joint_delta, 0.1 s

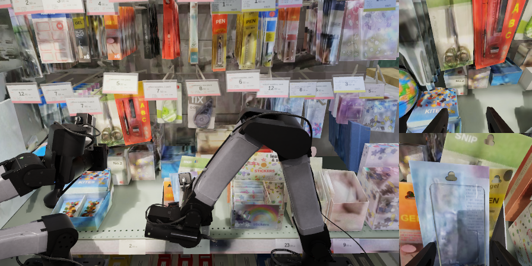R joints 88 108 52 -23 76 72, 170 -7 95, 97 1 -25, 4 -99 13, 65. L joints -51 14 26 -29 -46 -13, 210 253 248, 98 -6 -21, -6 -100 0, 45. Camera -517 -37 609, 92 1 -39, 0 -100 -1

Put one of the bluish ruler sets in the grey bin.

R531508556338514629499 L500500500500500500501
